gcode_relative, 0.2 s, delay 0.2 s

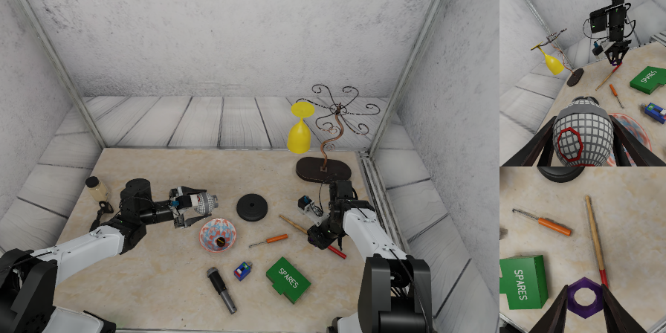R 294 -273 90, 24 23 -94, 65 -76 -2, 45. L 328 62 211, 38 -90 -22, -85 -24 -47, 64. Camera -131 -80 895, 66 2 -75, 2 -100 -1

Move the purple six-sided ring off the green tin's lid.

T1 G91 G1 X13.7 Y-17.2 Z-9.8 A-0.1 B-0.2 C0.0 S30.3
T2 G91 G1 X0.0 Y0.0 Z0.0 A0.0 B0.0 C0.0 S53.7
